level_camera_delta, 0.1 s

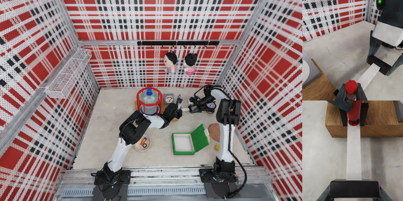R 320 775 589, -68 73 -8, -12 0 99, 52. L 218 728 571, 60 33 73, 77 0 -63, 16. Camera 837, 0 75 66, 100 -1 0

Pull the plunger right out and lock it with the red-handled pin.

R512493497500501504488 L499506498499500500521
